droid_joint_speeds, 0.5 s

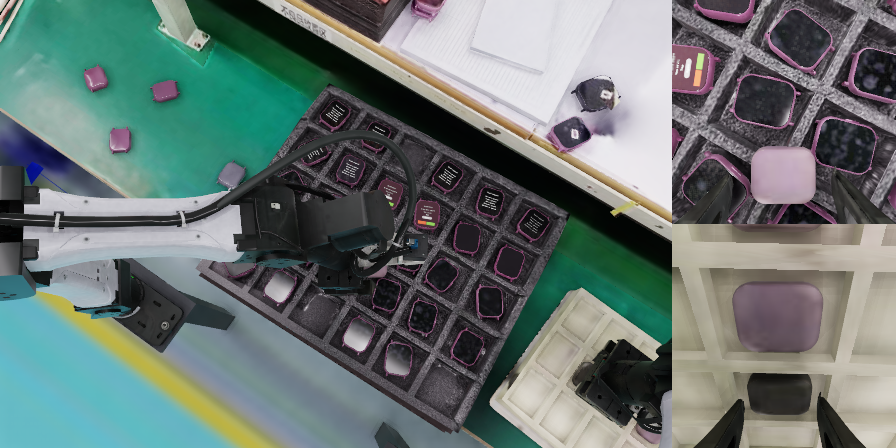R joints -17 106 68 -53 0 78, 309 -390 27, 0 1 -100, -100 8 0, 50. L joints -49 94 69 -37 5 9, 254 -9 119, 25 -41 -87, -86 -52 0, 68. Camera 118 -42 825, 21 14 -97, 56 -83 0

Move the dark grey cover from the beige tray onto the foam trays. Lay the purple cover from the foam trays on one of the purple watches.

[0.00, 0.00, 0.00, 0.00, 0.00, 0.00, 0.47, 0.00, 0.00, 0.00, 0.00, 0.00, 0.00, 0.27]
